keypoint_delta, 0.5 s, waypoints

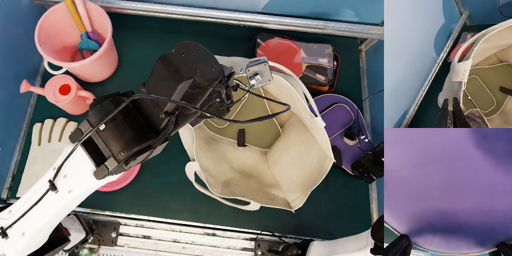R 541 750 72, 14 98 -17, 83 -2 56, 89. L 69 413 212, 60 51 62, 38 51 -77, 7. Camera 803, 1 97 25, 100 -1 0

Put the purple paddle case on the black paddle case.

R500514499489496491503503500 L500500500497496506503504495
